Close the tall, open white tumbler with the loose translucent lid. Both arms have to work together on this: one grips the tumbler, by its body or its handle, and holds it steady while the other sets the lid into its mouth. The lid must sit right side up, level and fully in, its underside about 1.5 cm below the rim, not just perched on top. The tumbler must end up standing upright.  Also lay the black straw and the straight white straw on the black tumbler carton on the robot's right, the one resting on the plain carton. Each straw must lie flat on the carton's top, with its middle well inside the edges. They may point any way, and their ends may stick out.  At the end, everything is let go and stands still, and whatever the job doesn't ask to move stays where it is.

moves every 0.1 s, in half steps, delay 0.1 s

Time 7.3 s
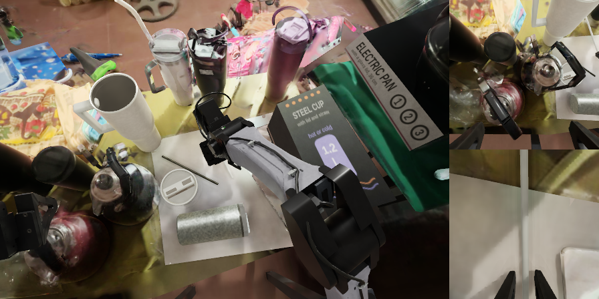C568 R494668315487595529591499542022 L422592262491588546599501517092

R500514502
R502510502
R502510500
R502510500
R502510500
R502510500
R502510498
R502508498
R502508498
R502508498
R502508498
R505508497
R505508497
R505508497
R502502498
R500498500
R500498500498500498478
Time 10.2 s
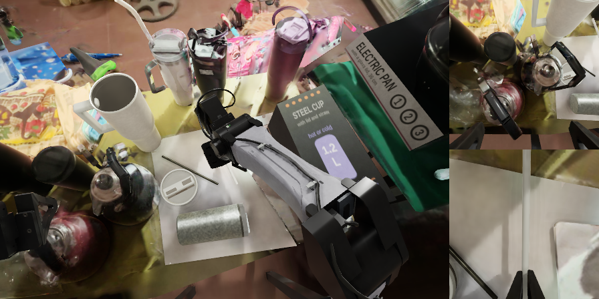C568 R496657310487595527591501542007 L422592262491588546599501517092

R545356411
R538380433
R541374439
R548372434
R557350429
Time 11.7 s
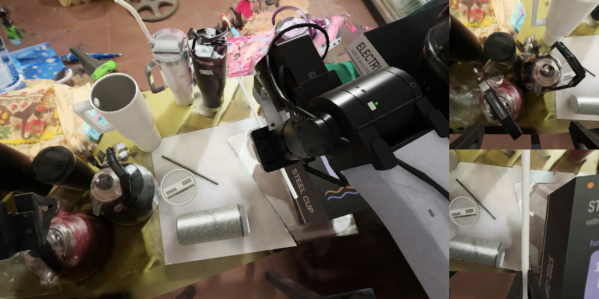C568 R524605290491595529594499533007 L422592262491588546599501517092

R570450462506496503495
R563460469507494505495
R566466475507494505495
R580472479507496505495
R560474476508494503495
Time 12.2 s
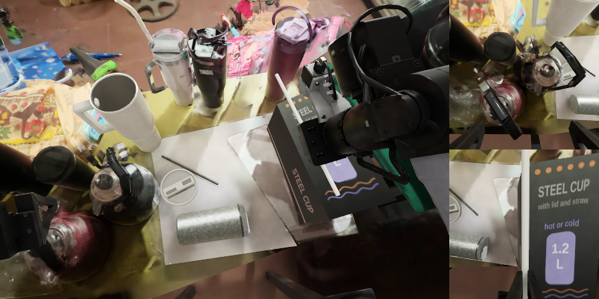C568 R541602291493596528596499529007 L422592262491588546599501517092

R550488475508490503495
R550500479507488505495
R557504484509490505495
R539508494516492504495
R511510495520490505495
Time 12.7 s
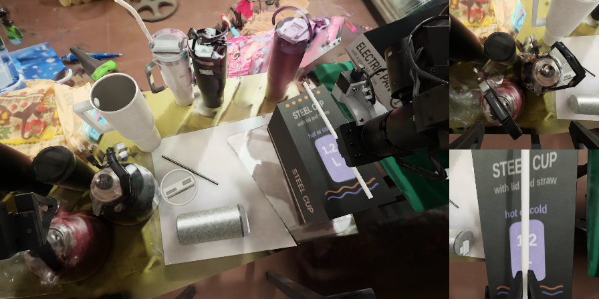C568 R556608291493597523596501527007 L422592262491588546599501517092

R495506493521490505495
R490494497522492503495
R492486501524494503495
R492484499522496503495
R491486495518496503495
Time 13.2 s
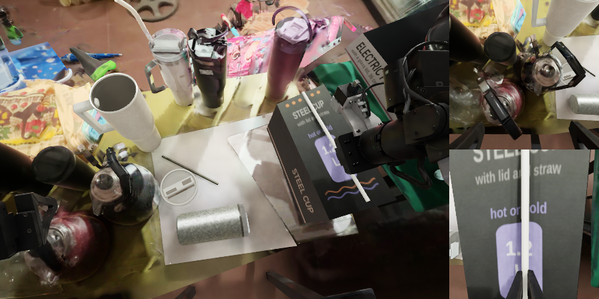C568 R558616291491597524595501530007 L422592262491588546599501517092

R491486491516498504495
R492484489514498504495
R492486487512498504495
R492490485510498503495
R492492483510498503495
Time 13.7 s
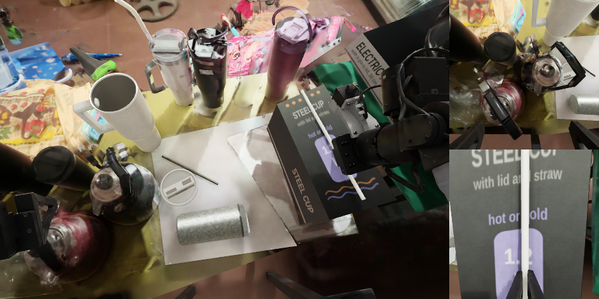C568 R557618292491596528595500531007 L422592262491588546599501517092

R493490481508498503495
R493486481506498503495
R493484481
R493484479
R493484479
R493484479
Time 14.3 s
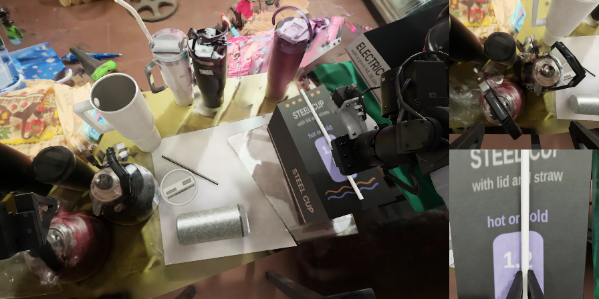C568 R557619292491595529595500531007 L422592262491588546599501517092

R493484481
R494484485
R495488491
R497494493
hold
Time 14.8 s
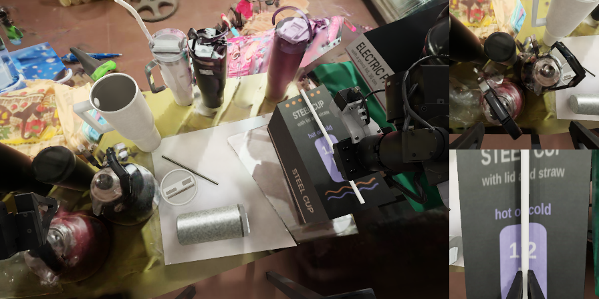C568 R556617290490594531595500531007 L422592262491588546599501517092

hold
hold
hold
R500500500500500498516
R500500500500500498516
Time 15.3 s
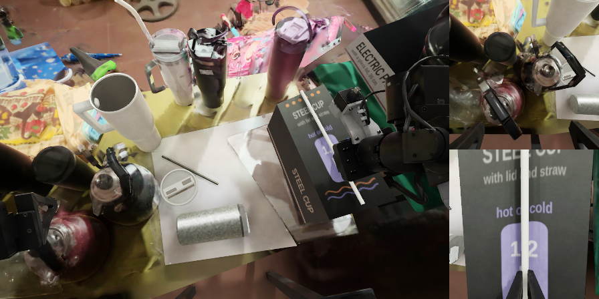C568 R556617290489595531595501531008 L422592262491588546599501517092

R502500500500500498512
hold
hold
hold
R502480500500496498500
R502460500500492498500
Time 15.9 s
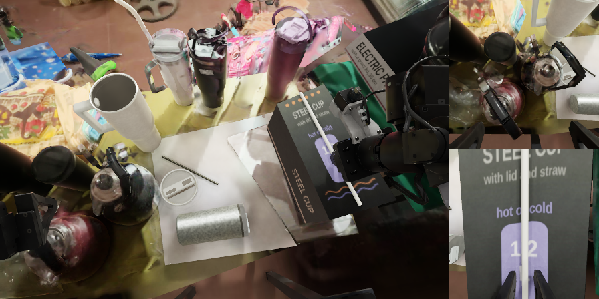C568 R556617290489595531595501531021 L422592262491588546599501517092

R477434503502484500500
R452420507502476500500
R425450503496474501500
R409484497490474501500
R408506493488478500500
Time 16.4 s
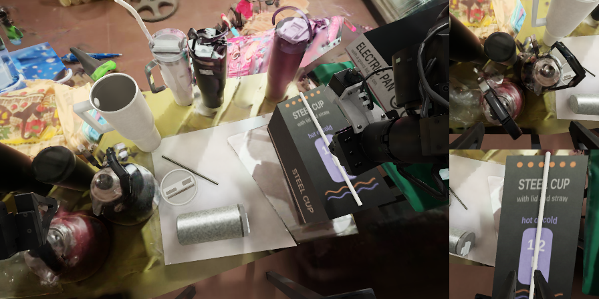C568 R549604290486593534590498543021 L422592262491588546599501517092

R439508499492488501500
R442504508496492499500
R436502511498492500500
R415504512498488500500
R439504514498492500500
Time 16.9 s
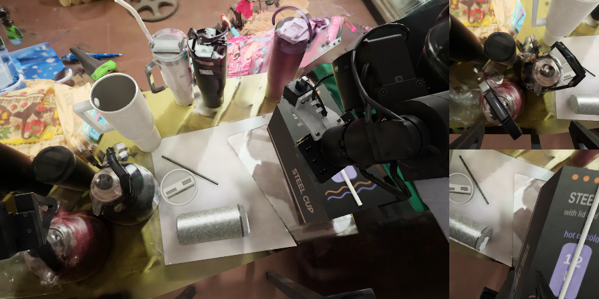C568 R533605287481594527582500557021 L422592262491588546599501517092

R445514518500494498500
R439524519502494498500
R420534521502488498500
R437530527502492500500
R445546532502494500500
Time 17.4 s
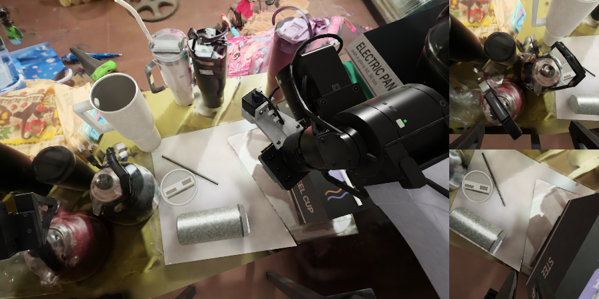C568 R520607286479595523575501566021 L422592262491588546599501517092

R445558532504492501500
R431572531504488501500
R443554532506490501500
R446558537506490501500
R446564537508488503500
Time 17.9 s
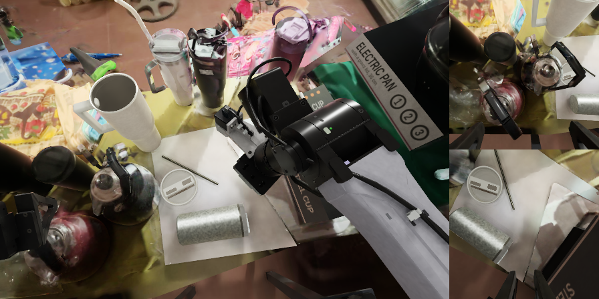C568 R512617286478596519569502572021 L422592262491588546599501517092

R439580532506484503500
R449564529506486503500
R451564531508484503500
R449568533507482505500
R443586528505478505500
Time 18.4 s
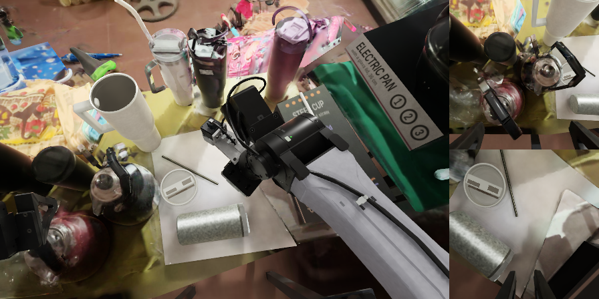C568 R506628287477596518563501577021 L422592262491588546599501517092

R450570525503482505500
R450564523505482507500
R452554525507484507500
R452558521505484507500
R455560518503486507500
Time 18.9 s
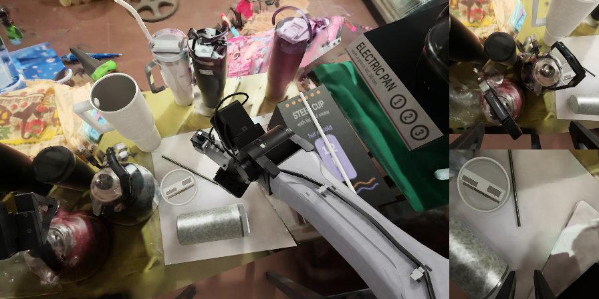C568 R501640289476596517555500583021 L422592262491588546599501517092

R461552517501488506500
R463542517503488507500
R465536517503490507500
R468536512501490504500
R470536510499492504500
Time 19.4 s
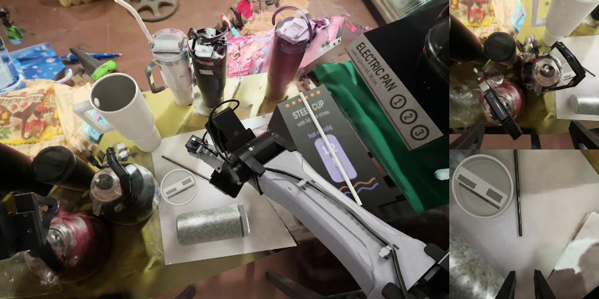C568 R497646290474595516550499586021 L422592262491588546599501517092

R473538508499492504500
R473538508499492504500
R475534506499494504500
R477528507499494504500
R479524507499496504500
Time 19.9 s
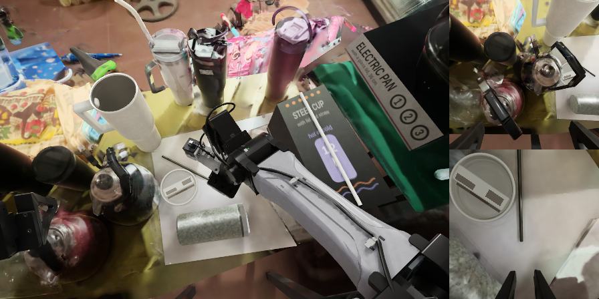C568 R496649291473595515548499588021 L422592262491588546599501517092

R479522507
R481522505
R481524505
R483520504
R490510503
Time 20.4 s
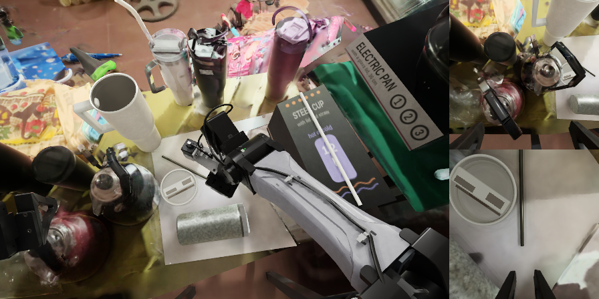C568 R494651291473595515547500588021 L422592262491588546599501517092

R493502503
hold
hold
hold
hold
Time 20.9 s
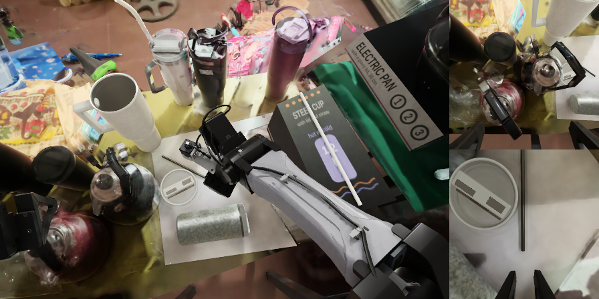C568 R493652292471595515546500589021 L422592262491588546599501517092

R494516501
R485532504
R479550507
R477554507
R478548509
R484528512502506502500
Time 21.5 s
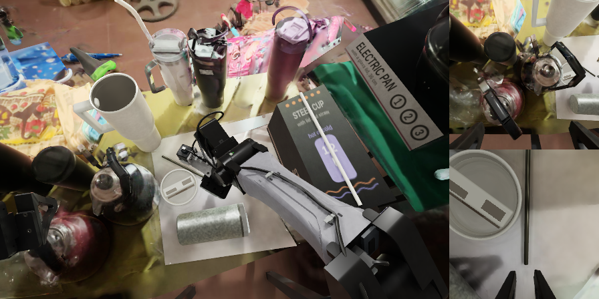C568 R490660292472595513544501590021 L422592262491588546599501517092

R488520512504506503500
R490518511502506502500
R493522509
R493524507
R495520505
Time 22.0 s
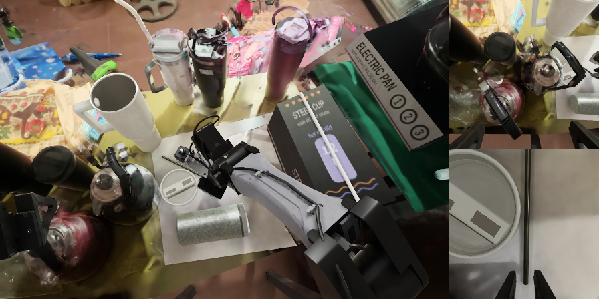C568 R488664293471595514545501589021 L422592262491588546599501517092

R495518505
R495512503
R497514504
R498516502
R500512502
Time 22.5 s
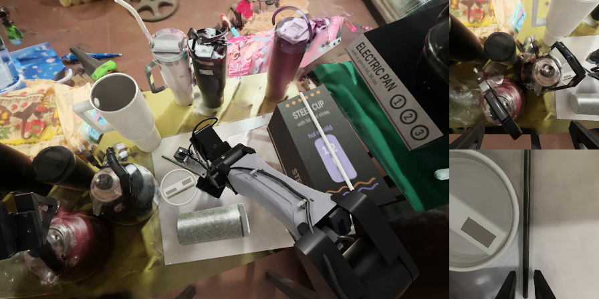C568 R487667294471595514545501589021 L422592262491588546599501517092

R500508500
R500504500
hold
R502504500
R502504500
R502504500
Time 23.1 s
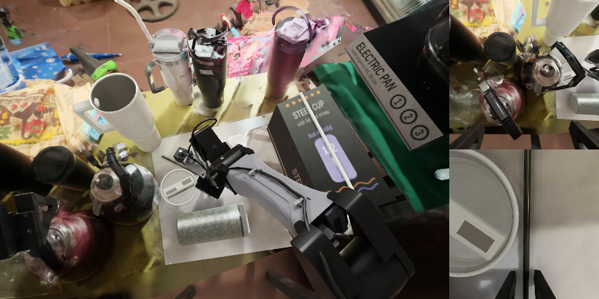C568 R486668294471595514545501589021 L422592262491588546599501517092

R504504501
R504504501
R504504501
R504504501
R502502500
R502504500
R504502501500500498479
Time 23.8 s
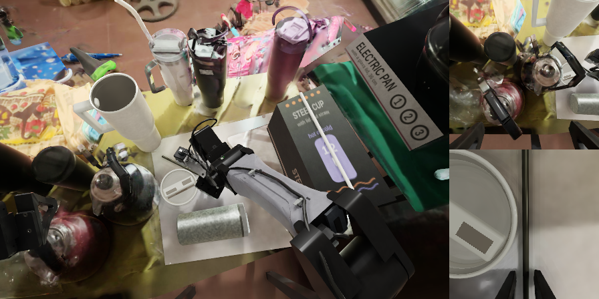C568 R486668294471595514547501589021 L422592262491588546599501517092

R504502501500500498479
R503502496500500498494
R502502498500500498495
R504502499500500498495
R505502497500500498495
R508484501500504498495
R514466504500510498495
R527430506498518498495
R539394508500526498495
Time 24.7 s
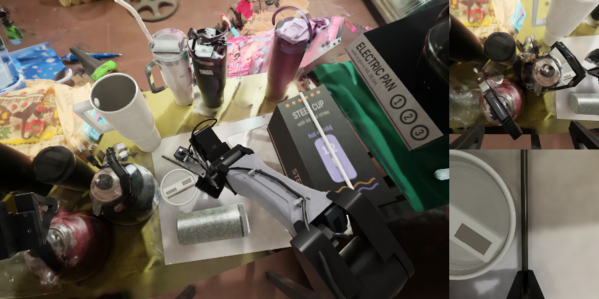C568 R486668294471595515548501588006 L422592262491588546599501517092

R557354500502534500495
R544366504506526503495
R550352503507530505495
R559350496505532505495
R572336488503538505495
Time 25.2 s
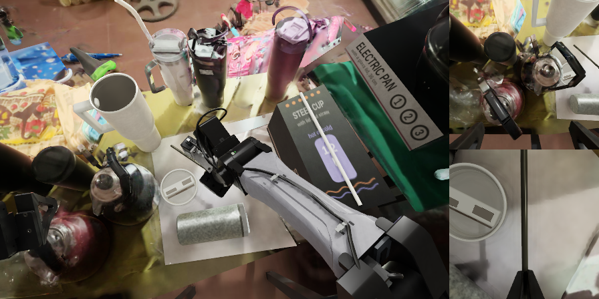C568 R493653292476595518560500580006 L422592262491588546599501517092

R558364492505530505495
R558358492505532505495
R563360485504532503495
R576342481502538502495
R563366483506530503495
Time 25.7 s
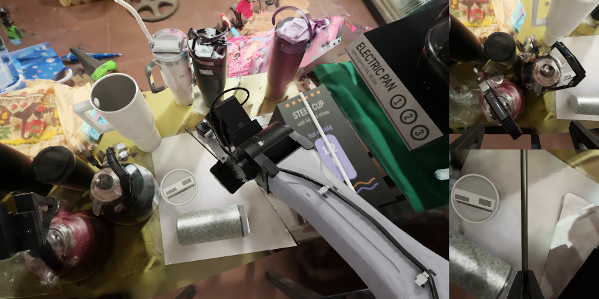C568 R502633291480595522573500568006 L422592262491588546599501517092

R568364477506530503495
R583370470502532500495
R601358470502538502495
R583382473504530503495
R585404468504526503495
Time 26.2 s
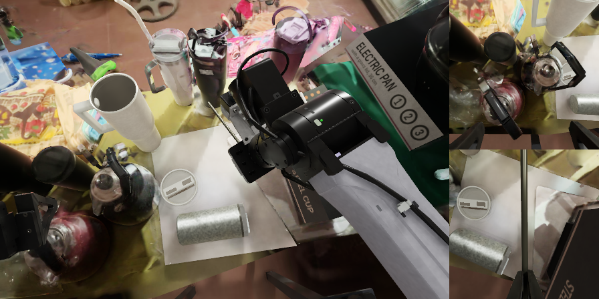C568 R513612290484595527585500553006 L422592262491588546599501517092

R586424466502522500495
R597426471502524500495
R578428477506520503495
R578438475508516503495
R585452474508514503495
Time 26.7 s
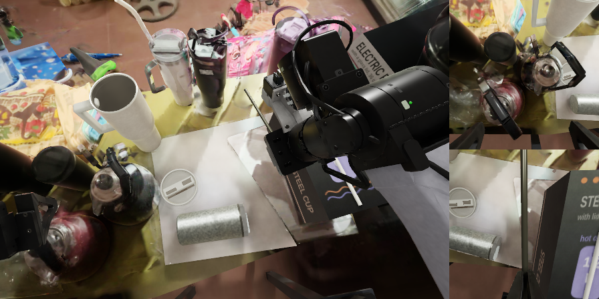C568 R527604289489596527592500540006 L422592262491588546599501517092

R600458476510516503495
R578466475508510503495
R566484473506502503495
R564502477505496505495
R567510481505494505495
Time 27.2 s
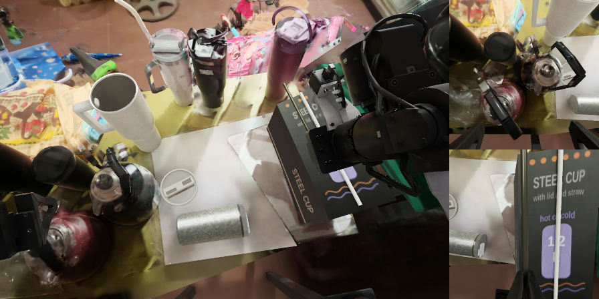C568 R543604287493596527596498529006 L422592262491588546599501517092

R548510493513492506495
R516508500519490507495
R500506502519490507495
R497496508521492507495
R496488512521494507495
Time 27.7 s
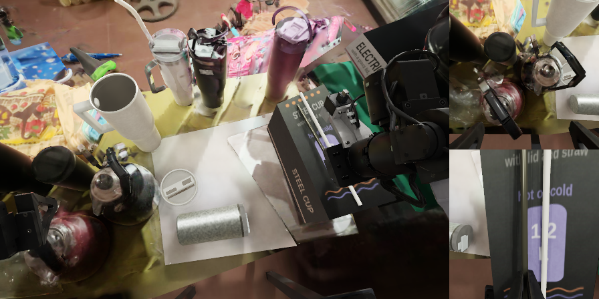C568 R552614284494597522596499529006 L422592262491588546599501517092

R497484510521496507495
R495484505519496507495
R495486503515496508495
R496484501513496508495
R496486499511496506495
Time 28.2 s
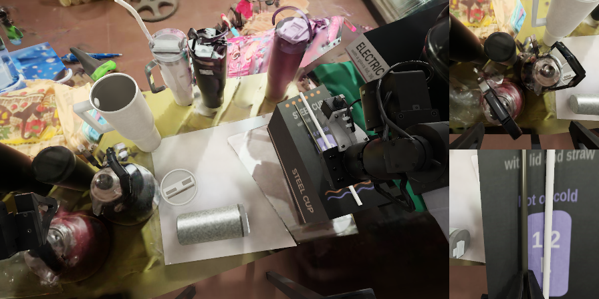C568 R551617286493596527595499530006 L422592262491588546599501517092

R496490497509496505495
R497492493509498505495
R497490493507498505495
R499486492505498505495
R497484492505498505495
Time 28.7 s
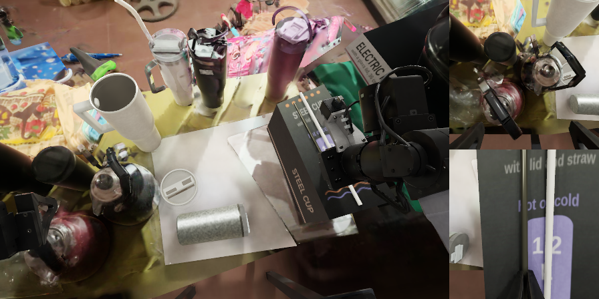C568 R551618286492595529595498530006 L422592262491588546599501517092

R497484492505498505495
R497484492505498505495
R499484492503498505495
R499484492503498505495
R499484492503498505495
R499486492
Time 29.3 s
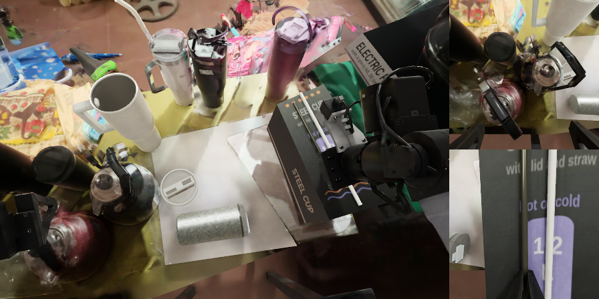C568 R551618286491595530595499531006 L422592262491588546599501517092

R501490494
R500496498
hold
hold
hold
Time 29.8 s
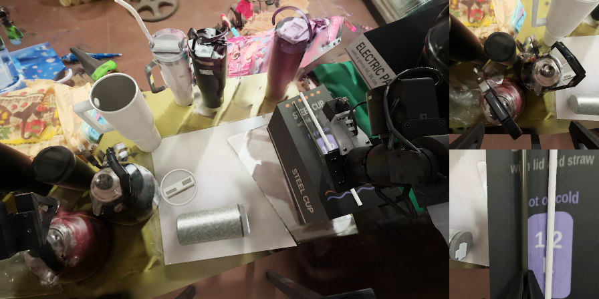C568 R551617285490595531595500531006 L422592262491588546599501517092

hold
R502498502500500500516
R500498502500500500516
R500498502500500500512
hold
hold
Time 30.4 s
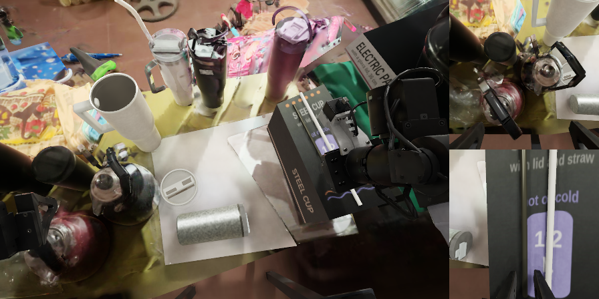C568 R551617285490595531595500531020 L422592262491588546599501517092

hold
R499478504504490503500
R498460502503482507500
R480442501505470511500
R458440496504460515500
R429468490501454518500
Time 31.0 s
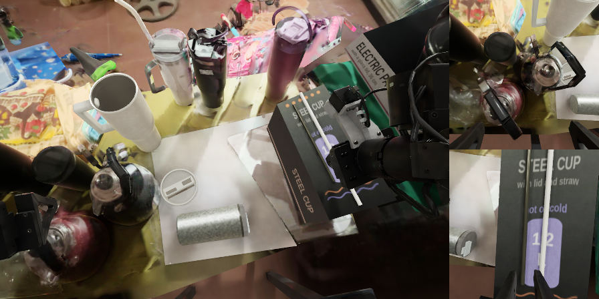C568 R550608287484592535592501539020 L422592262491588546599501517092

R411494485499450518500
R421510485496460514500
R417514488498460516500
R414516492500462516500
R426516495502468514500
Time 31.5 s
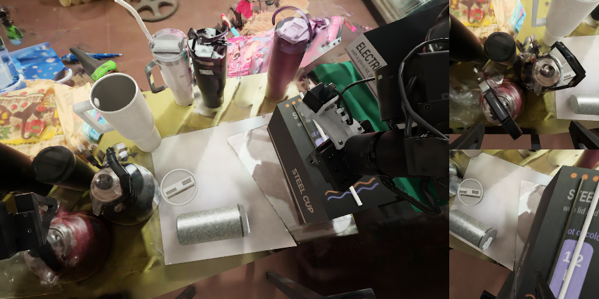C568 R538604285468590530579508561020 L422592262491588546599501517092

R419522499504466515500
R414524506506462517500
R424522509506468515500
R417528512508464517500
R413532512510462518500
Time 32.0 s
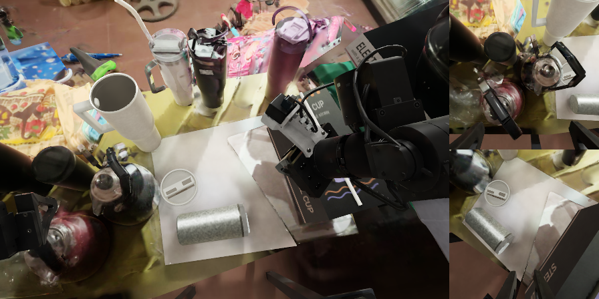C568 R524606284455586523564513576020 L422592262491588546599501517092

R424530509508468515500
R420534511508464517507 L497504518504508499491
R415538512509462520507 L495510536508516497491
R426536510508466517500 L495510538508516497495
R422542509509464520500 L489520559513524496491
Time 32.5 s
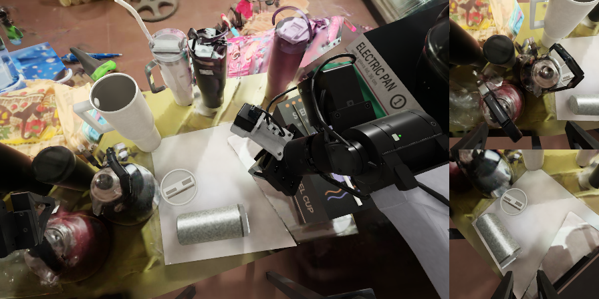C568 R512612284444582515546516587027 L421592263493588548599500514084

R420544509511462522500 L489526577517534494491
R428540508509466520500 L489524573517532496495
R424546507509464520507 L490526581519536495490
R422550507511460520507 L494522586523540495490
R433544504510464518500 L493518574521534495495
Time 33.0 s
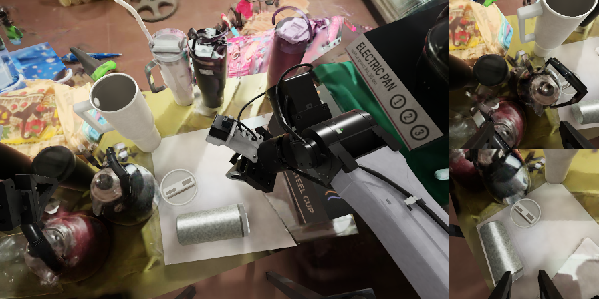C568 R500619286436576506527516595032 L419597275503584554600497499069

R429552502507462519500 L493526578523538495490
R427556502509460522500 L494526582525542494490
R436548499507464519500 L494522572521536495495
R432552498507462521506 L495528576523538493491
R429552500509460523506 L495524580525542494491
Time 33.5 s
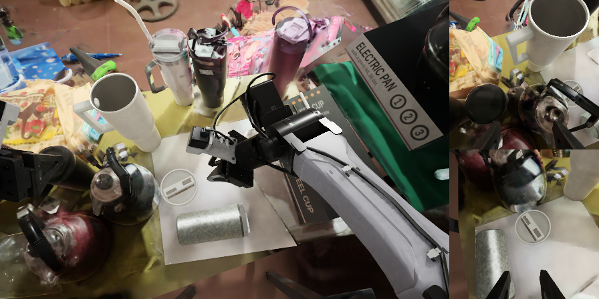C568 R490628287430571493506515599035 L417603288518579559598494479055

R435542501509464522500 L496514570525536495495
R435544505511462522500 L493514576527538496494
R434540509513460524500 L493506580531540496494
R440534510513464524500 L492496572531534496500
R450542507509464522500 L493498560527530496500
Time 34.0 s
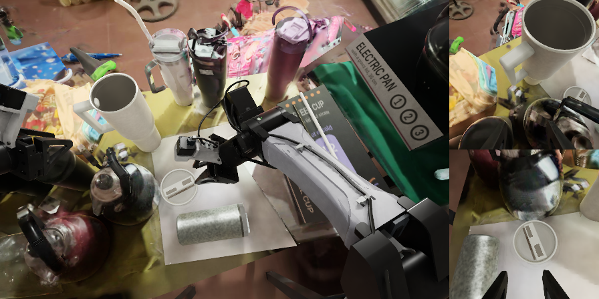C568 R480639289427565480484512598039 L416610301533572561591493459044

R461542503507466521500 L497496546523526495500
R465538503505470519500 L498492544521524495500
R473538494500472516500 L497494538519522497500
R482528487496478512500 L498496528515518496500
R486524484495482509500 L497496522513514496500
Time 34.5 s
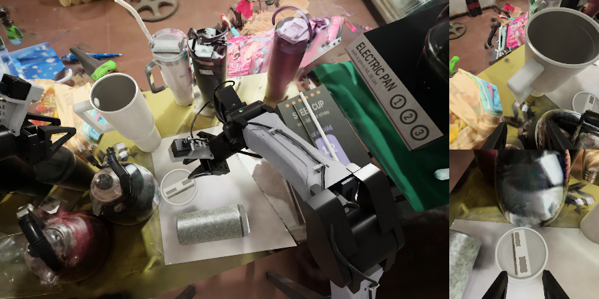C568 R474646295425560473467501594039 L415613309542567562585496447043

R492522483493484507500 L497496520511514494500
R494524485491486507500 L497498520511512494500
R496528487489486505500 L497502520509512493500
R498530484489486505500 L497504518507512493500
R498530484489486505500 L497502520509512493500
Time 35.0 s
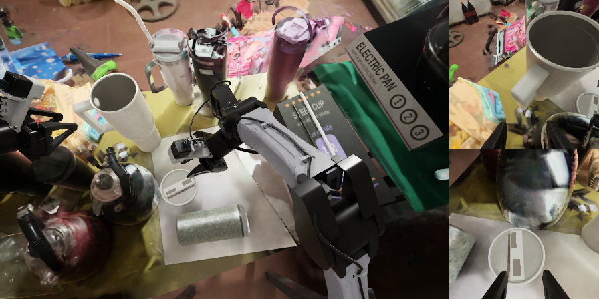C568 R472648296425559469459497591039 L414613312545564562581498442043

R499524482487490504500 L498500512507510493500
R499518482486494502500 L501500504503508492500
R501514480486496502500 L500498502503506494500
R501512482486498502500 L502498502503504494500
R501514482486498502500 L502500500501504492500
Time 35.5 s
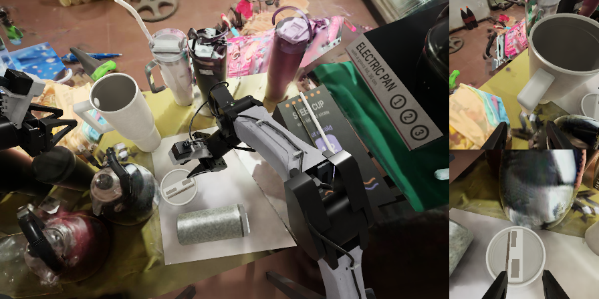C568 R472650296426558466455496589039 L414613314547562563580501440043

R501514482486498500500 L502500498501504492500
R500512486488498500500 L500502500501504494500
R501508490492500499500
R499500494
L505498497
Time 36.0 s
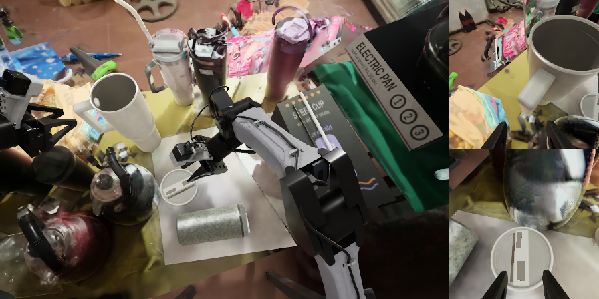C568 R472652294426556462455501589039 L414614315550560562579499438043

L502498498
hold
hold
hold
R489512490 L507510509498508502500
